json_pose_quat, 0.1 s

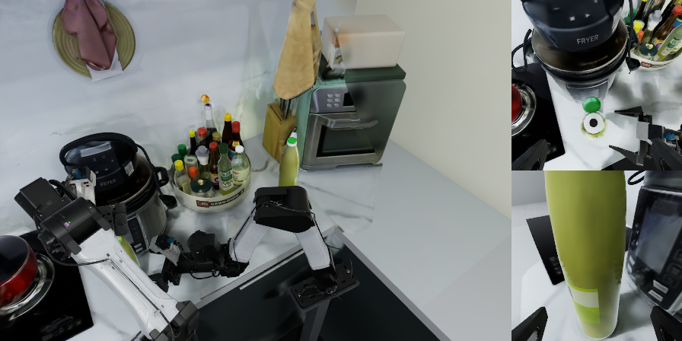R 220 207 129, 46 87 -16, 88 -47 -5, 94. L 213 265 373, 70 -20 -68, -26 -96 0, 94. Camera -370 167 973, 65 -32 -68, -44 -90 0
{"right": {"position": [0.220, 0.207, 0.129], "rotation": [0.348, -0.662, -0.378, -0.546], "gripper": 0.094}, "left": {"position": [0.213, 0.265, 0.373], "rotation": [0.055, 0.909, -0.122, 0.395], "gripper": 0.094}}

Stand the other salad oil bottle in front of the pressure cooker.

{"right": {"position": [0.215, 0.176, 0.144], "rotation": [0.339, -0.662, -0.367, -0.558]}}
